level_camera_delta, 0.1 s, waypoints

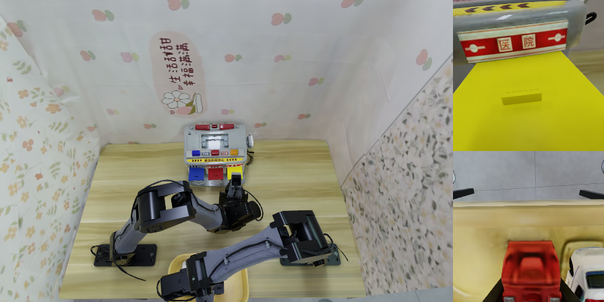R -56 860 73, 0 100 1, -100 0 -5, 42. L 30 861 420, 3 25 97, 100 6 -5, 17. Camera 898, 0 84 55, 100 0 0

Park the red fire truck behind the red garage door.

R502499500500499499458 L502502525499500501499
